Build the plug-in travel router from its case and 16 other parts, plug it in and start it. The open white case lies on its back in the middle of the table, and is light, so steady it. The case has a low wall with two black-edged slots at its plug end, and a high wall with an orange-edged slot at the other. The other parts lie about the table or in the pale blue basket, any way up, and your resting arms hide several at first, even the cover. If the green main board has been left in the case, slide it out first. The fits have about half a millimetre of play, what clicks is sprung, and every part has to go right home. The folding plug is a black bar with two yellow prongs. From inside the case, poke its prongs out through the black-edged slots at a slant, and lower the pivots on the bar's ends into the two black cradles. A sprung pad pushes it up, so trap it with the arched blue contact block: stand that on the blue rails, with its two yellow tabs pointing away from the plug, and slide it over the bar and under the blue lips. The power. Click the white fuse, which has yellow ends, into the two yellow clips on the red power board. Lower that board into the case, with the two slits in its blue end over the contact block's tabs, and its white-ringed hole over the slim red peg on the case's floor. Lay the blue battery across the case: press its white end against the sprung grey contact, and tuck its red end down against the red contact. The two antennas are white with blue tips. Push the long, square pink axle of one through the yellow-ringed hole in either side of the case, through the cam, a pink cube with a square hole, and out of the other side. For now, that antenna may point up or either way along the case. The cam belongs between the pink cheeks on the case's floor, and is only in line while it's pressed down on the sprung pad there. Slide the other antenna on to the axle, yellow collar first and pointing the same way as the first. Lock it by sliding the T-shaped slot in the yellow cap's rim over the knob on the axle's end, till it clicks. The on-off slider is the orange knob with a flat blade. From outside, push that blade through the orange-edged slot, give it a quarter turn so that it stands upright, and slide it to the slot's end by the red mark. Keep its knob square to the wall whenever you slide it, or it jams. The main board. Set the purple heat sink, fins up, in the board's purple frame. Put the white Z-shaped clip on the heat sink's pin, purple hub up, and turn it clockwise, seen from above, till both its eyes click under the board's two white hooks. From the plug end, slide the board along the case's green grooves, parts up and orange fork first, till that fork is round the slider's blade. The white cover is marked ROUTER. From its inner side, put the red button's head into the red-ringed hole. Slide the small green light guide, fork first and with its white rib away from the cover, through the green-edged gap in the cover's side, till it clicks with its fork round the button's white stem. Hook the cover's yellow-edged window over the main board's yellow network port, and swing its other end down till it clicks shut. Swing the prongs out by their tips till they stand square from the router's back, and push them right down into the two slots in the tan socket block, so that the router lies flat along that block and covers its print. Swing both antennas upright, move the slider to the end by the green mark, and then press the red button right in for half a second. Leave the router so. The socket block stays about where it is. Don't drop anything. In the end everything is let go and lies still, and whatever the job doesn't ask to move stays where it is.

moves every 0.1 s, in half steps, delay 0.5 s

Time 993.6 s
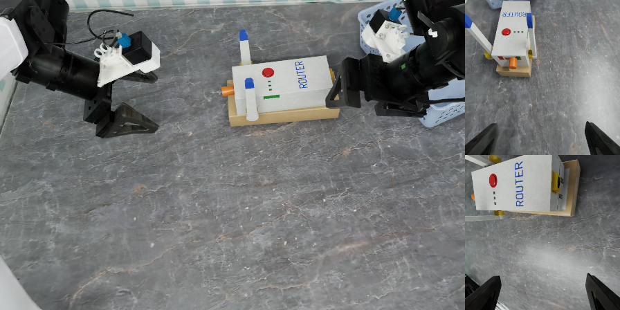C561 R531646346452586519588546511089 L454641347570571507509500400089

R495456512514498507500
R494480508508498504500
R498496504
hold
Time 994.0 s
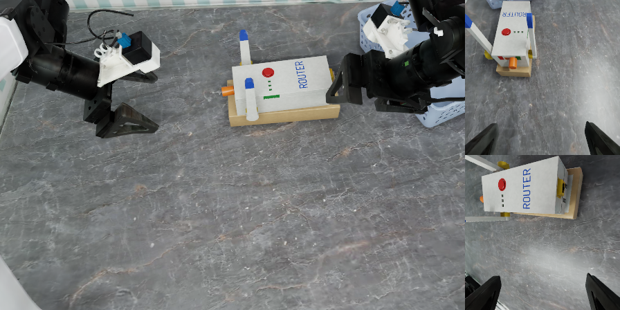C561 R531642347450583523586548514089 L454641347570571507509500400089

hold
hold
hold
hold
